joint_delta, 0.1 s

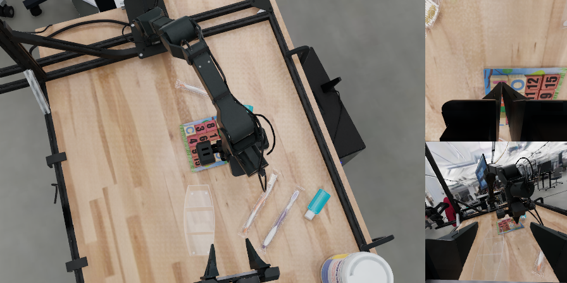R joints -5 0 -1 1 0 17, 26 -216 185, 11 99 -1, 95 -11 -28, 80. L joints 15 134 110 -69 1 16, 111 32 36, -2 3 -100, -100 3 2, 0. Camera -28 -254 1156, 9 28 -96, 96 -29 0

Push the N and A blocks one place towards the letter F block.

L495557594464498491500
